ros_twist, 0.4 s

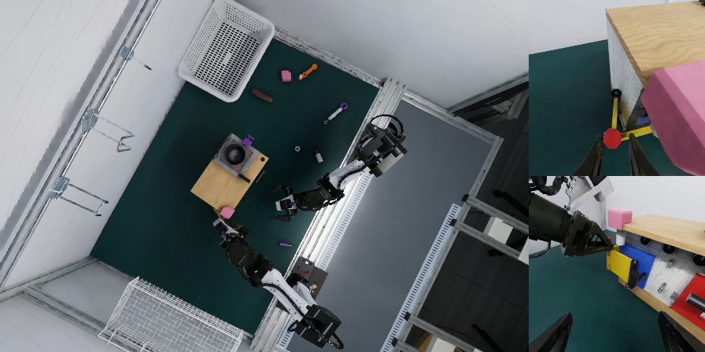R 242 79 136, 77 60 -23, 62 -78 2, 89. L 364 206 135, 79 -33 -51, -39 -92 0, 27. Camera 286 43 1378, 2 -4 -100, -89 -46 0

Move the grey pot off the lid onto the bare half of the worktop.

right_twist: {linear: {x: 0.011, y: -0.085, z: 0.091}, angular: {x: -0.31, y: 0.30, z: -0.05}}
right_gripper: {position: 0.092}
left_twist: {linear: {x: -0.083, y: 0.020, z: 0.054}, angular: {x: -0.07, y: -0.10, z: -0.28}}
left_gripper: {position: 0.040}
